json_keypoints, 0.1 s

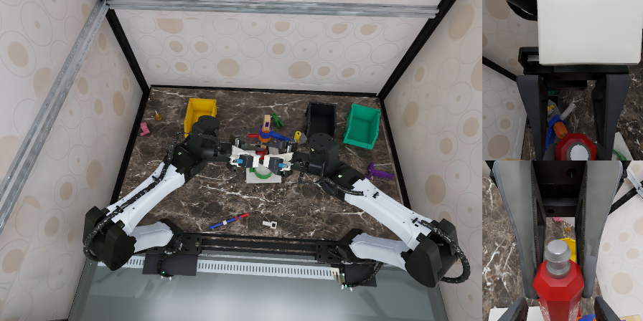R 239 -1 278, 35 89 -28, 76 -9 64, 54. L 223 18 300, 15 -94 -31, -77 9 -63, 27. Camera -156 48 978, 46 3 -89, 5 -100 0
{"right": {"points": [197.2, -108.2, 312.6, 210.5, 2.5, 255.0, 266.7, -4.2, 302.0]}, "left": {"points": [204.9, 130.1, 337.1, 205.2, 19.6, 284.8, 241.1, 15.6, 314.5]}}

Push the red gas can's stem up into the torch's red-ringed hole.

{"right": {"points": [197.2, -108.2, 312.6, 226.6, 0.6, 268.5, 250.5, -2.3, 288.5]}, "left": {"points": [204.9, 130.1, 337.1, 215.5, 18.5, 293.3, 230.8, 16.8, 305.9]}}
